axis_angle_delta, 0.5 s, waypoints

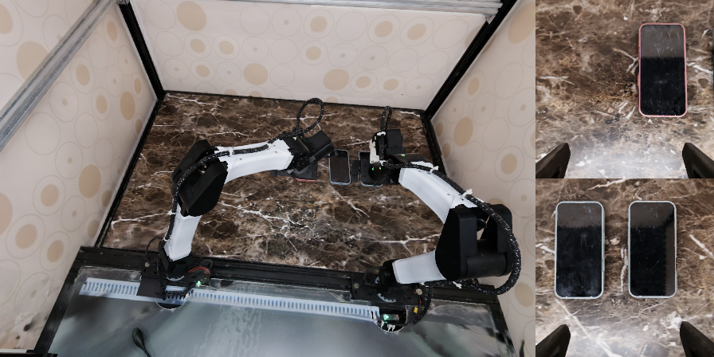R 333 -257 102, 48 0 -88, 1 -100 1, 94. L 326 -12 106, 49 2 -87, 1 -100 -2, 94. Camera -194 33 858, 53 4 -84, 9 -100 2

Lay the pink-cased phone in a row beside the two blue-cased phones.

done
